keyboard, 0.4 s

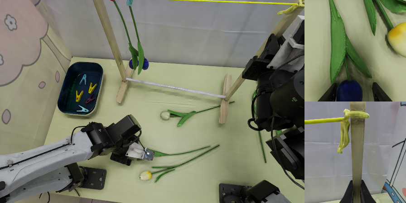R 252 318 263, 26 2 96, 96 -4 -26, 12. L -102 699 65, 30 95 -12, -31 -2 -95, 56. Camera 718, -4 93 37, 100 4 0

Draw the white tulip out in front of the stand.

R> x12 L> d22 r40 w28 q2 l1
